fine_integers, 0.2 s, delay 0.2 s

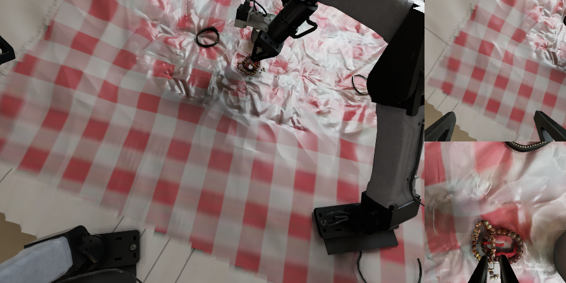R 472 -131 45, 5 36 -93, 85 -50 -15, 16. L 277 351 309, 48 1 -88, 0 -100 -1, 92. Camera 48 73 547, 32 -9 -94, -11 -99 6
47162,-13118,4526,-24723,-13664,-3252,1585,27690,35132,30917,-30318,90,-7798,9195

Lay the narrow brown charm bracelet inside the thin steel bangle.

46977,-12469,2379,-24566,-13633,-2718,1501,27677,35126,30928,-30319,92,-7800,9200
